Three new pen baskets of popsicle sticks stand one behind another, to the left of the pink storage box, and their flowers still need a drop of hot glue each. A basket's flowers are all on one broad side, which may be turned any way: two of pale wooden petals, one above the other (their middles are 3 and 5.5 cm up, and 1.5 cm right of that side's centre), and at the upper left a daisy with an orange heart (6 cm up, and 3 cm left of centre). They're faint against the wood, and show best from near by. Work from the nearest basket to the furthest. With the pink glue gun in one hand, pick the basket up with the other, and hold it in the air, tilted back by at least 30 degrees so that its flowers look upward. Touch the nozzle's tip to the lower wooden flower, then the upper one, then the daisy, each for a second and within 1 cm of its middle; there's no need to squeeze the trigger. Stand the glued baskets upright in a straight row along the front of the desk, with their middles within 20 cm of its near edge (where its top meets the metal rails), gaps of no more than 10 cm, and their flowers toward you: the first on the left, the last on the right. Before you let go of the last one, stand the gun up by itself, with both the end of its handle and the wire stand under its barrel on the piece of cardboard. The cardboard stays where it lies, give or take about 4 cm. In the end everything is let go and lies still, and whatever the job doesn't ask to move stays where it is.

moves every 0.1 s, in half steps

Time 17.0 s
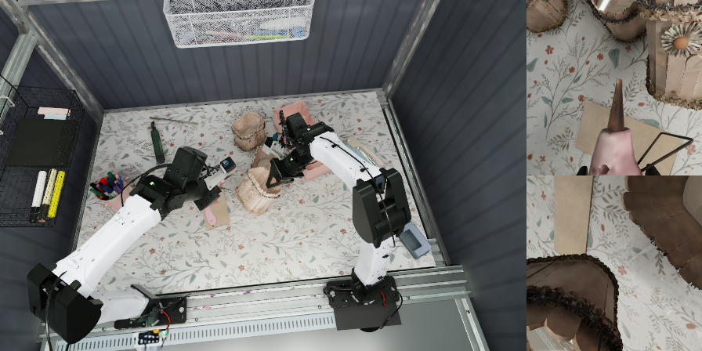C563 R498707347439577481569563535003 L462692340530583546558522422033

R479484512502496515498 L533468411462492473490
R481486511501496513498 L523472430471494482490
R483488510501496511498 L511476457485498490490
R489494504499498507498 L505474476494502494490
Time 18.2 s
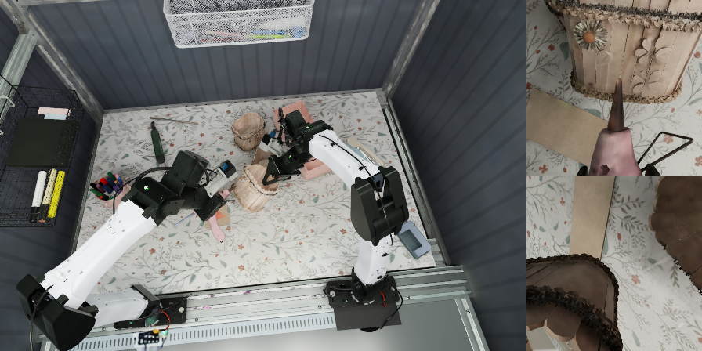C563 R495705348434573480564567537003 L466688329538586534563503422033

L498504501
L498504501
L498504501
L498504501
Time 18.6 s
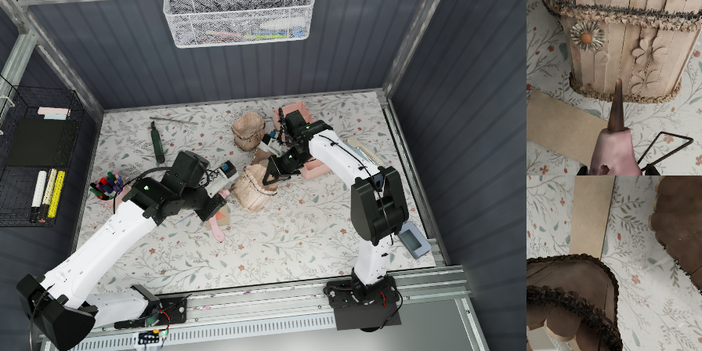C563 R495705348434573480564567537003 L467688329538586534562503422033

L497504502
L498504501
L498504501
hold
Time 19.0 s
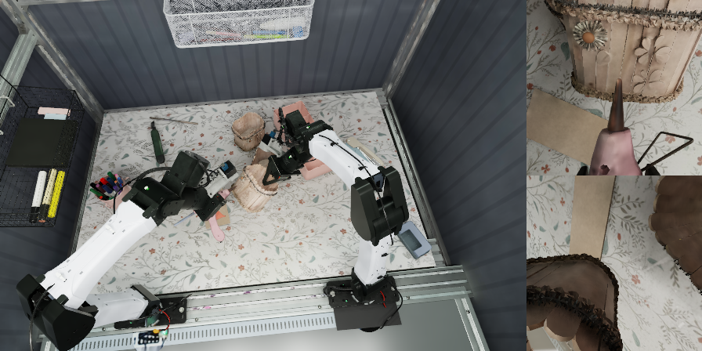C563 R495705348434573480564567537003 L466688329538586535563504422033

hold
hold
hold
hold
hold
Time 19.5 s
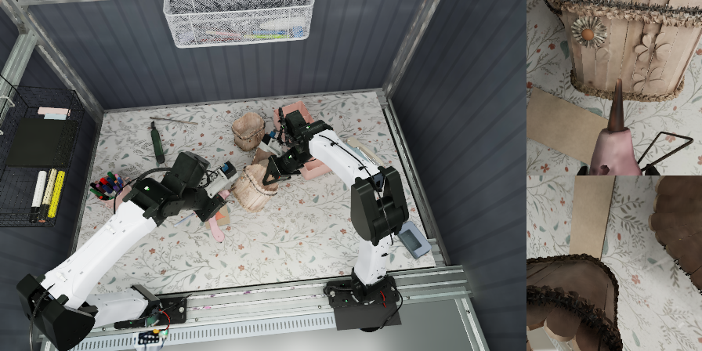C563 R495705348434573480564567537003 L466688329538586535563504422033

hold
L488510486491500512490
L474520469480498525490
L475520464475500532490
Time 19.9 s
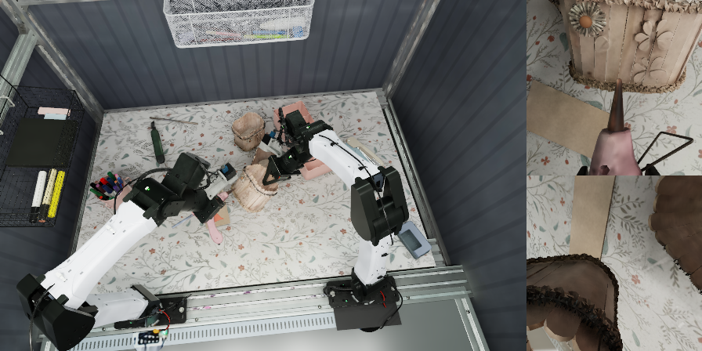C563 R495705348434573480564567537003 L465689327533589532562505422033

L483516466473500533490
L495516475475500532490
L502518478475500530490
L507518487480500525490
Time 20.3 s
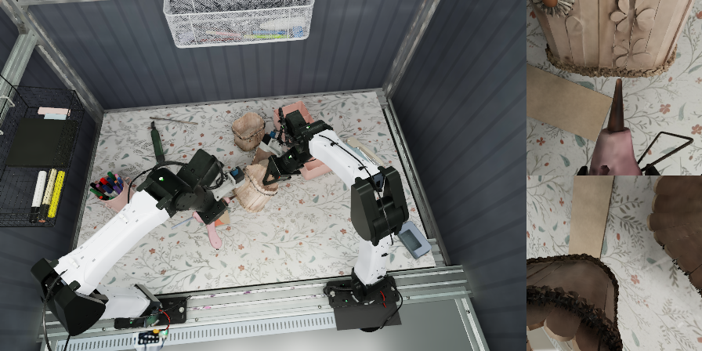C563 R495705348435573481564567537003 L466690325524594524560505420033

L512518493484500520490
L511518499488498516490
L510520501491498512490
L508520502491496509490
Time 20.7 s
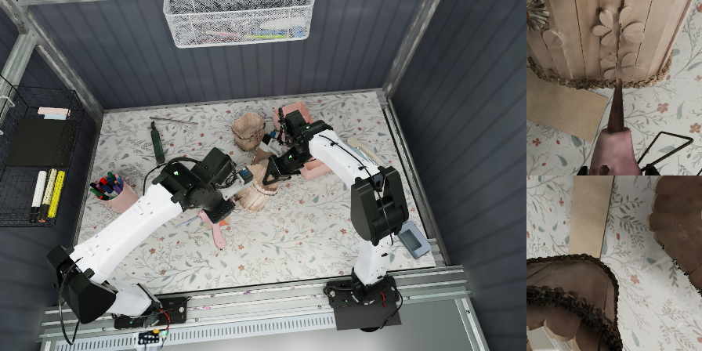C563 R495705348435573481564567537003 L469692325519596520558506419033

L506520503491496509490
L507516505492498507490
L507512505494498506490
L507510505496498505490
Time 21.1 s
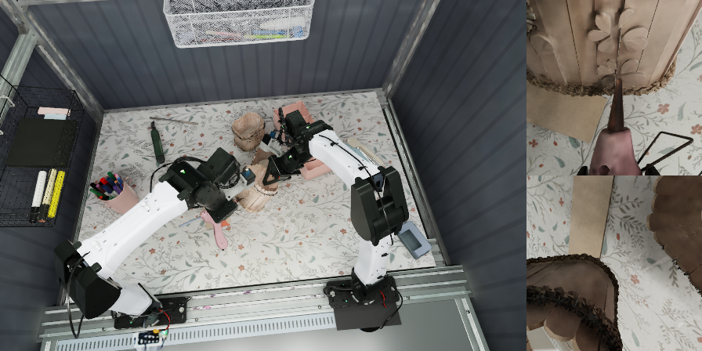C563 R495705348435573481564567537003 L470695325516597518558505419033

L507508505496498505490
L509508504496498505490
L507510505496498505490
L506508503496496505490
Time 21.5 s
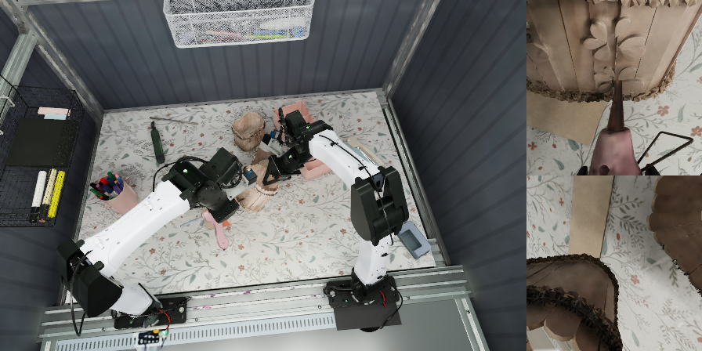C563 R495705348435573481564567537003 L471696325516597518558505419033

L505506504496496505490
L504504503
L504504503
L501504502
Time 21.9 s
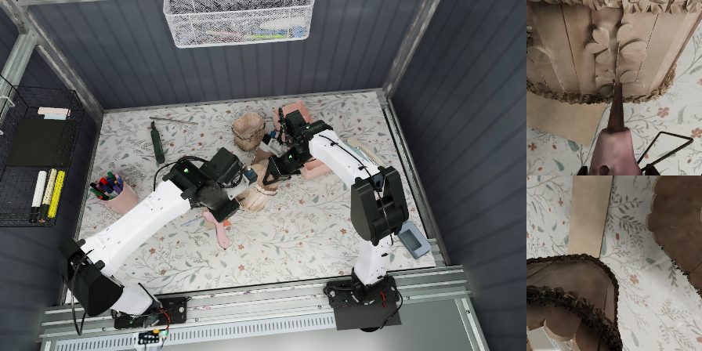C563 R495705349435573481565567537003 L471696326516597518558505419033

L501506502
L500506500
L499506498
R498496497 L498504497
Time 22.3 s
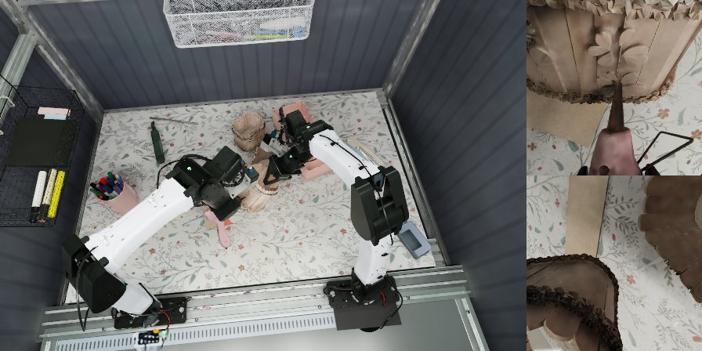C563 R496706349435574481565566537003 L472696326515597517559505419033

R499496498 L496504497
R498496497 L496502497
R498496497
R498496497
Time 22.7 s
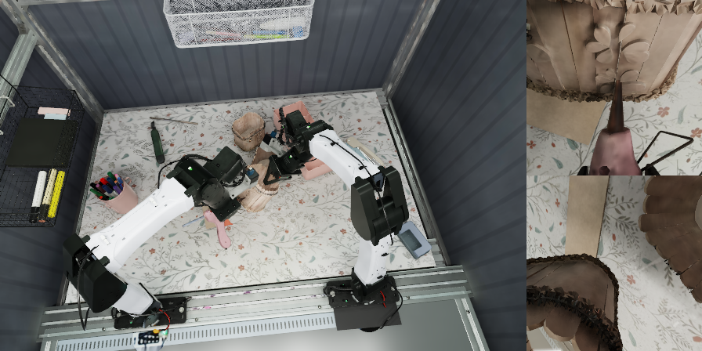C563 R496706349435574481565566537003 L471696326514598516559505420033

R499496498
R499496498
R499496498
R499496498
R498498497
R499498498
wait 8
L486494487498500501490
L469490474493500504490
L478474480497500502490
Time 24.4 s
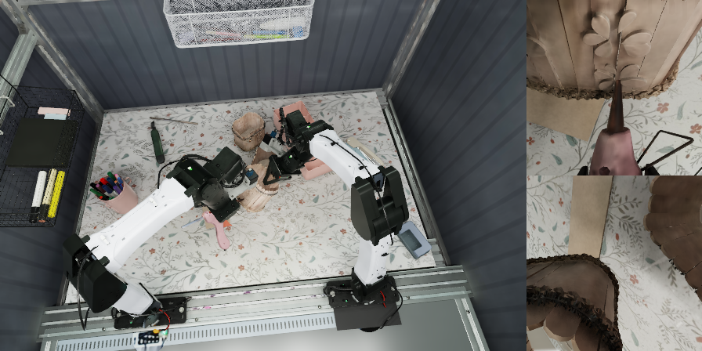C563 R495705348434573480564568536003 L470696325512598515559505419033

L490456490
R504504503 L508448510504500495490
R505504504 L521450521508500493490
R505506504504500495498 L520484516
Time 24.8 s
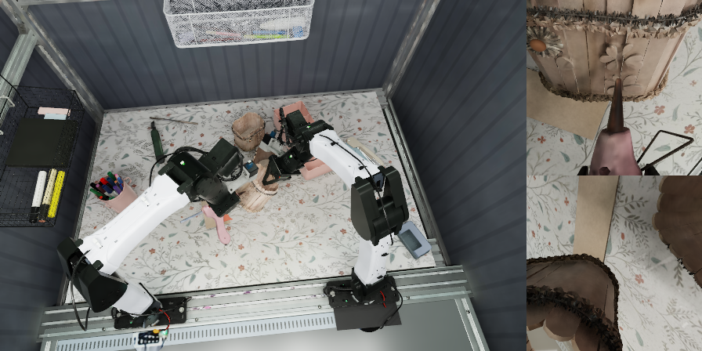C563 R495705348433572480563569536003 L472688327516597519559506420032

R505506504 L516510507
R505504504 L508518502494500506490
R505504504 L507512501
R505504504 L506506499
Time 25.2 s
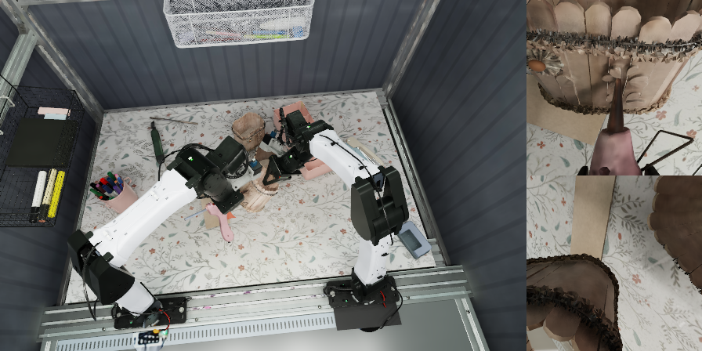C563 R495705348434573480564568536003 L474690329515597517559505419032

L506504499
L506504499
L506506499
L506504499
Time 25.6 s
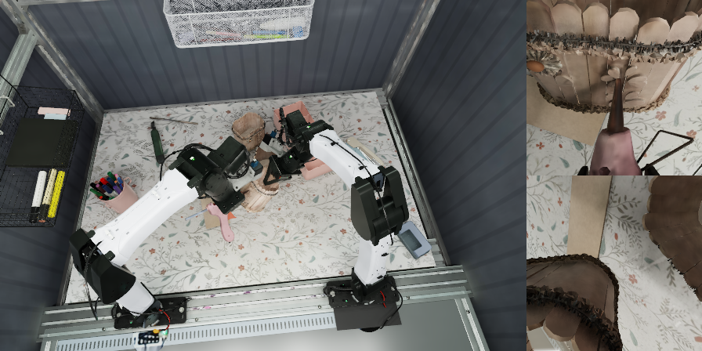C563 R496705349435573481564567537003 L474691329514598516559505419032

L506502499
L506502499
L504502500
L504502500
L504502500
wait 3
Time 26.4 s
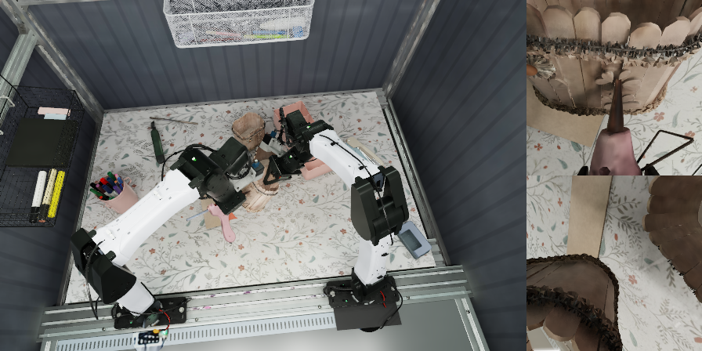C563 R495705349435573481564567537003 L475691328514598516559505419032

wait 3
L500502500
L500504500
hold
L500504500
L499504498
L499504498
L499504498
L499504498
L499504498
L499504498
L499504498
L499504498
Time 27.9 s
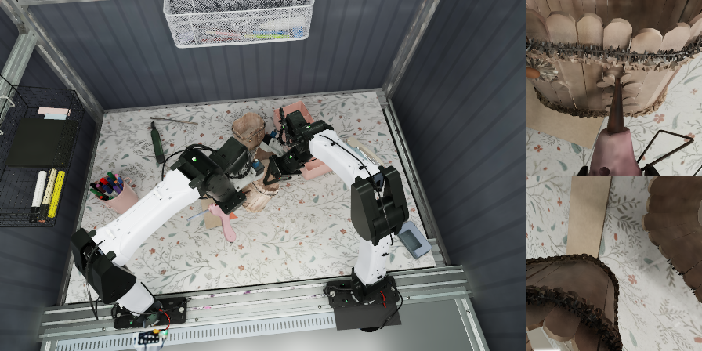C563 R496706349435573481564567537003 L475691329515597517559505419032

hold
hold
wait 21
L492494493498504501490
L482488485497508502490
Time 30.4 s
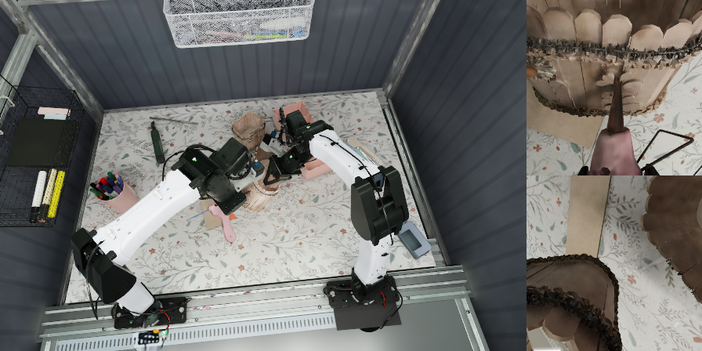C563 R496706349435574481565567537003 L475691328514598516559505419032

L470482496499508503490
L461476508499506503490
L459472530500502500490
L458468548503498496490
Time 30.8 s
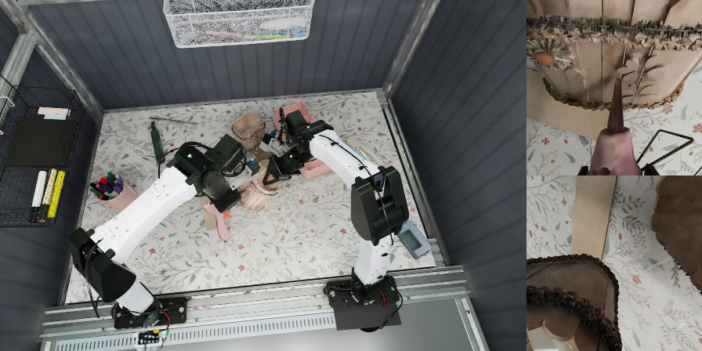C563 R495705348434572480563568537003 L472691330512598515558505418032

R504504503 L474470549504498495490
R504504503 L488482541503500496490
R503504501 L501498522
R503504501 L507506512
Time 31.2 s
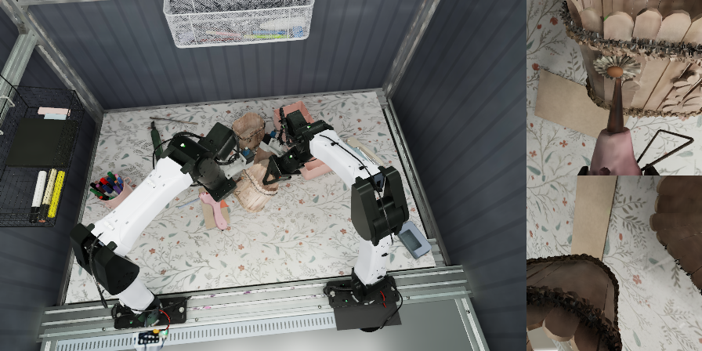C563 R495705348434572480563568537003 L469689337513598518560507420032

R504504503 L505502509
R504504503 L508500510
R504504503 L508502510
R503504501 L508504507
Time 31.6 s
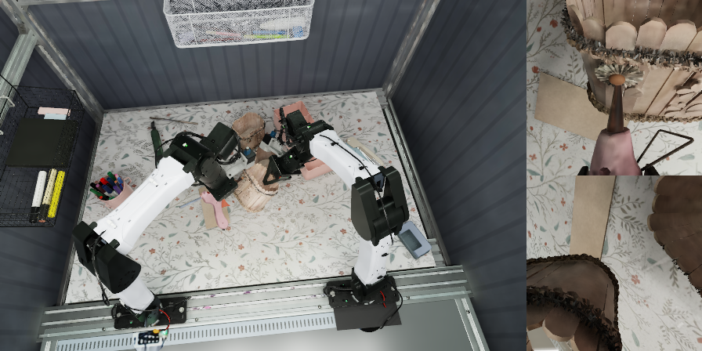C563 R495705349434573480564568537003 L470690337513598518560507420032

L508502507496502497490
L507502505
L505500504
L505494504
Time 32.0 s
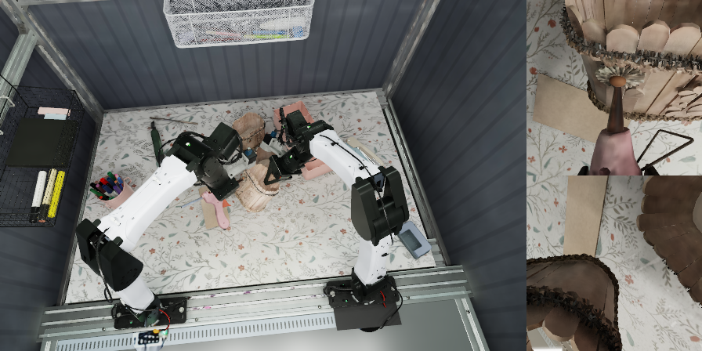C563 R496706349436574482565566538003 L470692338512598517560506420032

R496496497 L504492503
R496496497 L504492503
R496496497 L505492502
R496496497 L505492502
R496496497 L504494503
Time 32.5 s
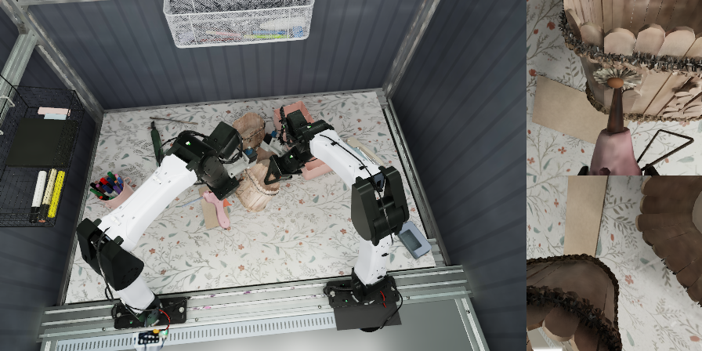C563 R496706349435574482565566537003 L471691338513598516559505420032

R496498497
R496498497
hold
hold
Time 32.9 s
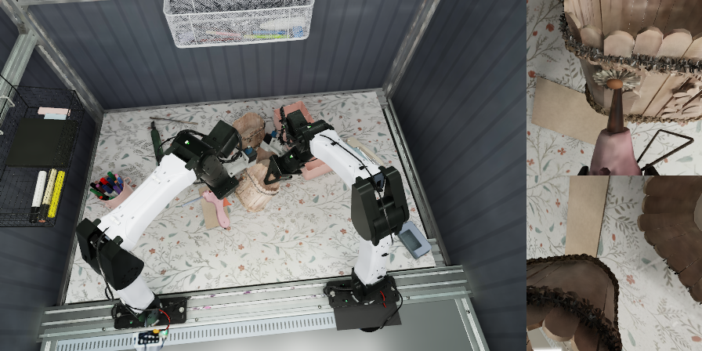C563 R496705349435574481565567537003 L471691338514598516559504419032

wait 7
L482490492
L462478485502498499490
R479502482506488494498 L423484497506484494490
R463506466514476488498 L388490508511468491490
R436512442529456474498 L363500526516454487490
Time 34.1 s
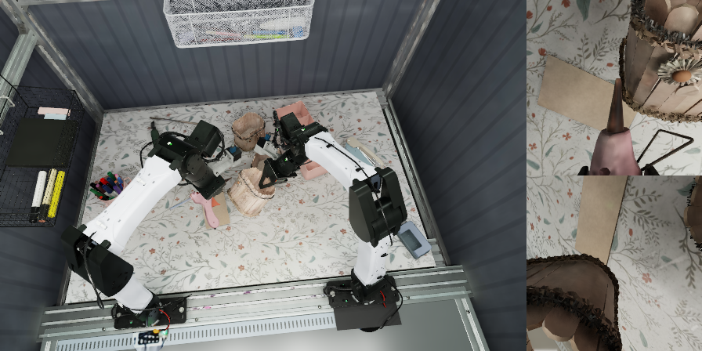C563 R490705344436573476561567542003 L459692339515597517567503426032

R424516433543442467498 L364504544523450485490
R415520430555432463498 L376510553525450484490
R415530430560428460498 L386512554526452485490
R420546435563428458498 L406506550526458485490
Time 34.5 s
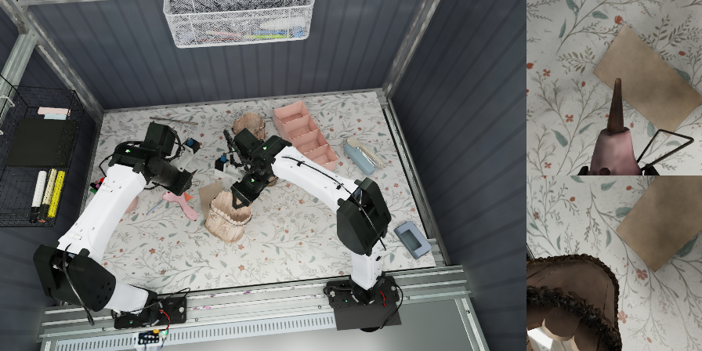C563 R471701326451583474542549577003 L436696346514595528585503447032

R423560440567428456498 L421500544525464488490
R430564448568432458498 L444494536524472489490
R430560457568436462498 L458490528520478491490
R447568479562450468498 L479488516515486494490
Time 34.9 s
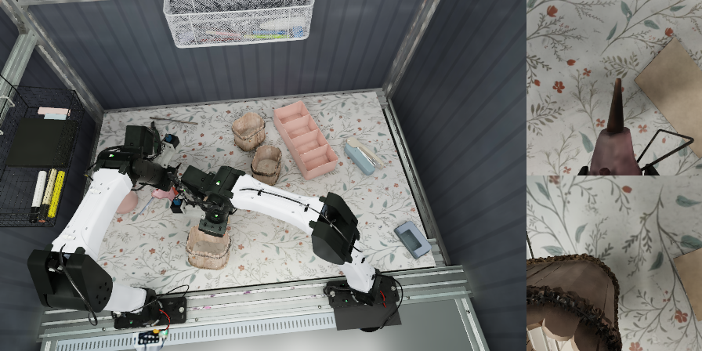C563 R454706309469593482510522597003 L427698352513592536591503459032

R461580496555462472498 L490484508512492498490
R492588523542480477498 L498484501511494499490
R501586543531492482498 L498486497508496498490
R506572552525500488498 L497486495508496498490
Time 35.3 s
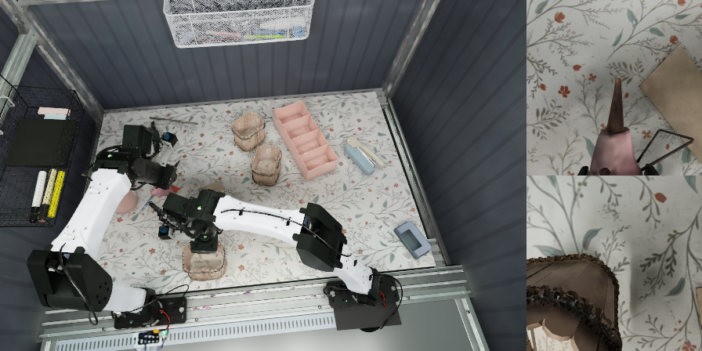C563 R450714303477597490497510599003 L426698353513592538592503460032

R507566549522502490498 L499486494508496498490
R507554544519502489498 L497488495506496499490
R508546543519504489498 L497490499504496500490
R507538542517504490498
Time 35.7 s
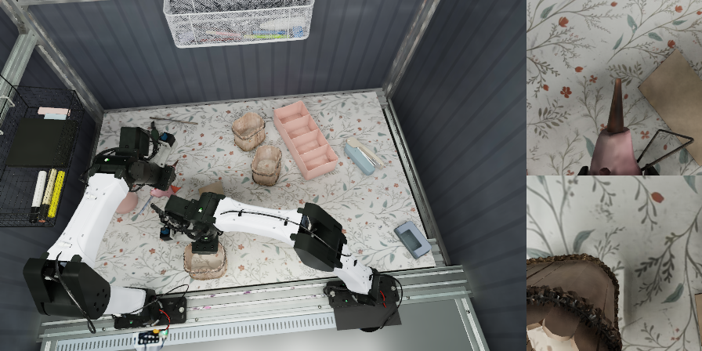C563 R450717304476597492496508600003 L426696352514590541592503462032

R509538541516504489498 L498504501
R511538540516504487498 L497504499
R513536539516504487498 L497504499
R511532535514504488498
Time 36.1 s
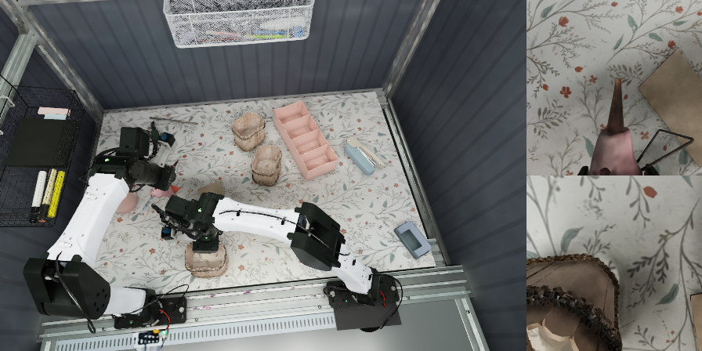C563 R450720306479597494497506600003 L426696352514590541593503462032

R508518527514502492498
R504506519510500497498
R501498511506500499498
R499496507
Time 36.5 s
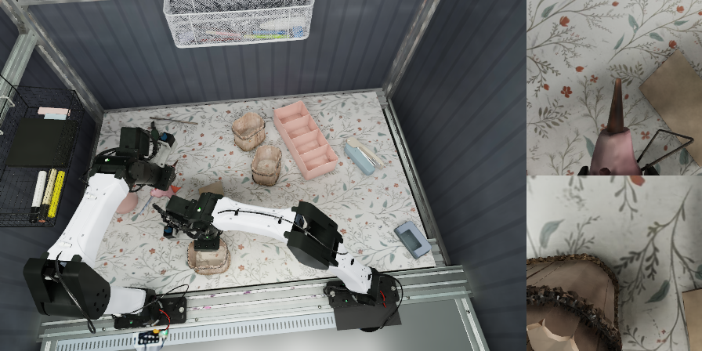C563 R451722308481598496498503600003 L426696352513590541593503462032

R499496507
R498496505
hold
hold
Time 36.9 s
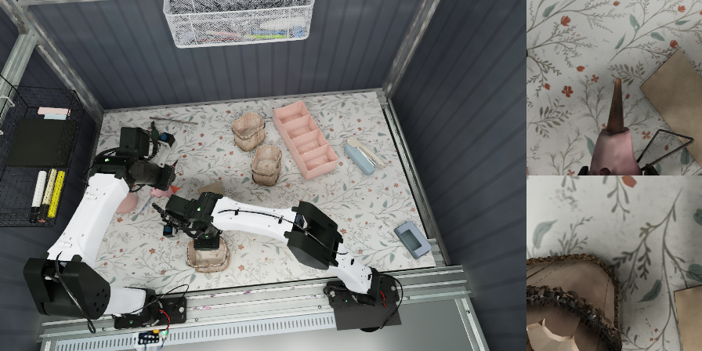C563 R451721309481598499498501600003 L426696352513590541593504463032

hold
R500502496
R500502496
R500502496
R500502496
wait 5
R501502497500500500530
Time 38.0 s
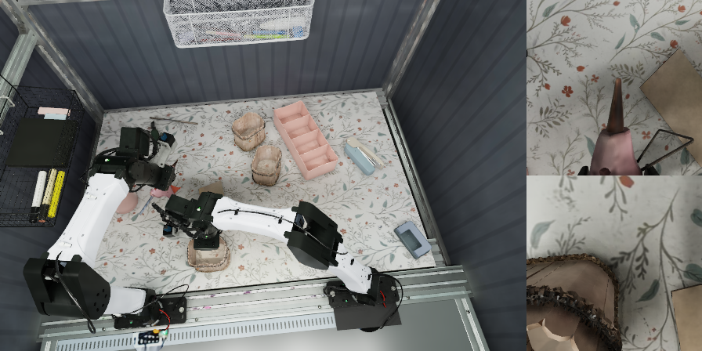C563 R451721310481598499498500600007 L426696352513590541593504463032

R501502497500500500530
R502502499500500500521
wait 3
R503482498
R506464499
